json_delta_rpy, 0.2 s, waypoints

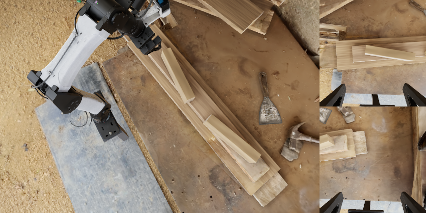R 279 -352 307, 44 2 -90, 2 -100 -1, 86. L 279 373 308, 46 -3 -89, 7 -100 7, 88. Camera 106 5 1004, 12 22 -97, 87 -49 0

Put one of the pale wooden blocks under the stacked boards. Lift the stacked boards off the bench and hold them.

{"right": {"position": {"x": 41.0, "y": 38.6, "z": -16.2}, "rotation": {"roll": 2.5, "pitch": -0.1, "yaw": 18.9}}, "left": {"position": {"x": 19.4, "y": 63.0, "z": -35.7}, "rotation": {"roll": -14.9, "pitch": -0.1, "yaw": 4.8}}}
